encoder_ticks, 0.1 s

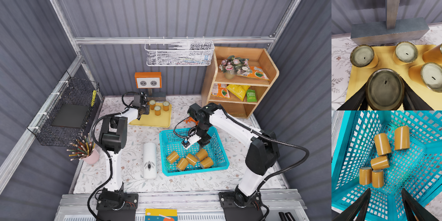R joints 33 103 88 -79 -11 -91, 246 -102 136, -15 14 -98, 82 57 -5, 64. L joints -10 126 87 -8 0 -2, 565 210 63, 69 -10 -71, -14 -99 1, 50. Camera -123 60 873, 63 0 -77, -2 -100 -1
2426,3219,3051,1153,1920,1017,64,1937,3478,3042,1959,2047,2027,50

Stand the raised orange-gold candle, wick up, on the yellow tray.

2430,3249,3026,1136,1968,1032,63,1937,3478,3042,1959,2047,2027,8
